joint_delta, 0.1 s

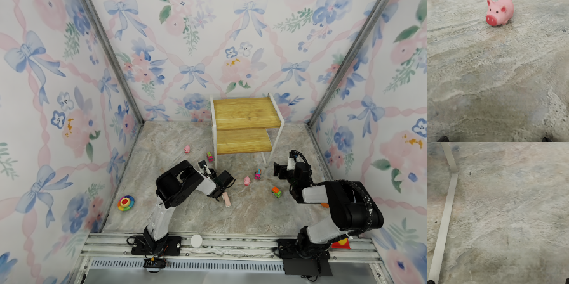R joints 0 90 20 43 -2 1, 377 -298 62, 89 4 -45, 3 -100 -3, 93. L joints -48 119 53 0 -64 -64, 353 143 12, 77 48 -41, 53 -85 0, 65. Camera -127 61 869, 63 2 -78, 2 -100 -1

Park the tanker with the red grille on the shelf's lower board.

L471467517398489436501
